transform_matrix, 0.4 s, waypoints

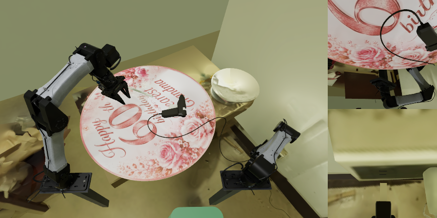R 248 -723 -69, 33 -65 -68, -89 -45 0, 12. L 292 128 479, -22 -48 -85, 84 -53 9, 36. Camera -198 -29 1120, 56 -1 -83, -2 -100 0
right matrix: 0.309 -0.891 0.333 0.248 -0.607 -0.454 -0.652 -0.723 0.732 0.000 -0.681 -0.069; gripper: 0.012
left matrix: 0.496 0.841 -0.219 0.292 0.693 -0.535 -0.484 0.128 -0.524 0.088 -0.847 0.479; gripper: 0.036

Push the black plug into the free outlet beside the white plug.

right matrix: 0.308 -0.891 0.334 0.252 -0.606 -0.454 -0.652 -0.729 0.733 -0.001 -0.680 -0.070; gripper: 0.000
left matrix: 0.492 0.841 -0.226 0.290 0.696 -0.535 -0.479 0.129 -0.524 0.079 -0.848 0.479
